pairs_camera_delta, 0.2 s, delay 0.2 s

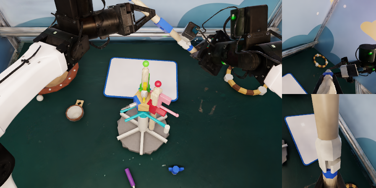R 165 -123 615, -42 -20 89, 50 -87 4, 18. L 19 -204 524, 91 -30 30, 39 34 -86, 17. Camera 703, 1 -54 -84

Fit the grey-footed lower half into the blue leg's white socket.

R: position x=+8 y=+2 z=+7 rotation rx=+2.1 ry=+2.0 rz=+0.3 grip=+20 | L: position x=-1 y=-2 z=-3 rotation rx=+0.0 ry=+0.2 rz=-0.4 grip=-17
